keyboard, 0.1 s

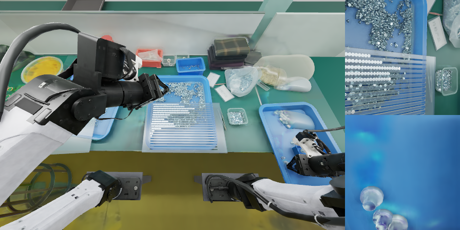R 467 534 22, 0 100 0, 100 0 -8, 27. L -47 334 226, 55 68 48, 77 -64 3, 62. Camera 559, 0 91 41, 100 0 0

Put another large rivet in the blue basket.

-
